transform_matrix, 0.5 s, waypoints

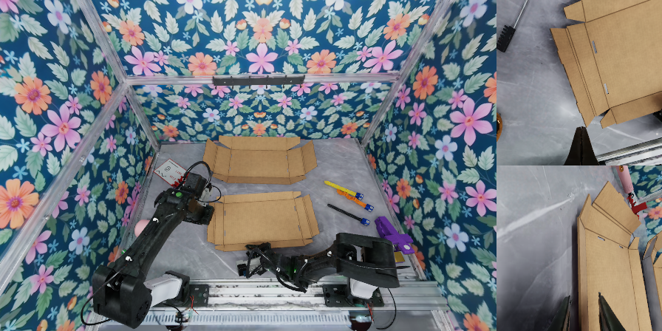R 148 61 31, 52 68 -52, 68 4 73, 28. L 236 228 140, 22 -12 -97, -26 -96 6, 0. Camera -107 50 910, 61 1 -79, 0 -100 -2
right matrix: -0.514 0.683 0.519 0.148 0.736 0.041 0.675 0.061 0.440 0.729 -0.524 0.031; gripper: 0.028
left matrix: 0.942 -0.258 0.215 0.236 -0.236 -0.964 -0.123 0.228 0.239 0.065 -0.969 0.140; gripper: 0.000

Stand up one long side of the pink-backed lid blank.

right matrix: -0.519 0.683 0.514 0.159 0.734 0.048 0.677 0.060 0.438 0.729 -0.527 0.022
left matrix: 0.942 -0.258 0.217 0.236 -0.236 -0.964 -0.122 0.228 0.240 0.064 -0.969 0.140
